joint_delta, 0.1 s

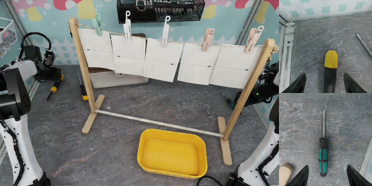R joints -32 109 79 -43 -19 -46, 382 -480 66, 40 13 -91, 30 -96 -1, 67. L joints 14 131 104 -24 7 17, 578 431 59, 63 3 -78, -6 -100 -8, 68. Camera -124 2 698, 67 -2 -75, -3 -100 0

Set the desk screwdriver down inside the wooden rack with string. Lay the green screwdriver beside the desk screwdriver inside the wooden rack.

R513507450554503502499 L499494434558506507499
